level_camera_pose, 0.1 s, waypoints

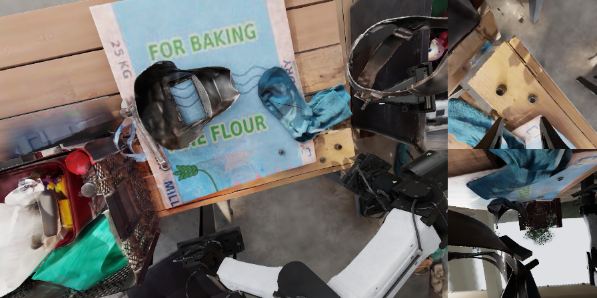R 400 453 31, -92 35 -20, 17 -12 -98, 10. L 412 532 -153, 15 99 2, -47 10 -88, 41. Camera 623, 10 98 -18, 99 -10 0
R600613258408535480517488402010 L603633212515599502453510412041

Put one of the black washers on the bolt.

R603610259407531480508465407000 L596646211500600502448502414042
